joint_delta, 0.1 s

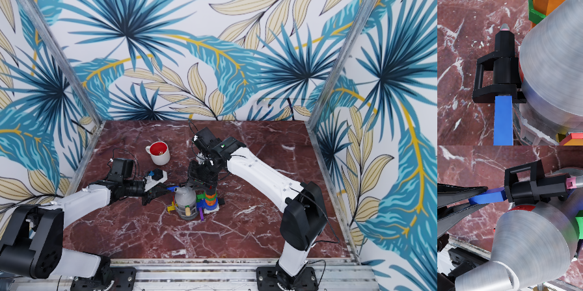R joints 42 100 92 -59 -26 52, 253 20 202, -6 56 -83, -10 -83 -55, 27. L joints -10 83 38 -10 51 48, 280 117 114, 20 -84 -51, -97 -24 0, 10. Camera -109 -65 883, 62 -1 -78, 0 -100 1

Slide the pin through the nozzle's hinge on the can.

R500500500500500500499 L493512502519507492490
